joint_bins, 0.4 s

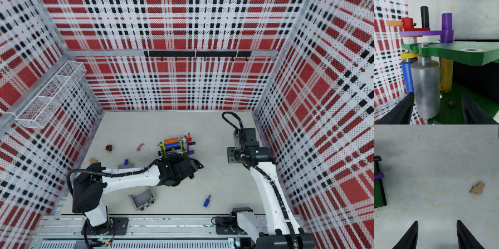R joints 2 61 63 -62 1 1, 256 -298 202, 50 1 -87, 1 -100 0, 50. L joints -67 102 73 -34 -48 28, 272 -15 132, 80 2 -61, -60 -11 -79, 62. Camera -124 -71 879, 65 0 -76, 0 -100 0

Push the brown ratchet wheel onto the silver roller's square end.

128 128 128 128 128 128 139 123 115 131 103 125 108 169
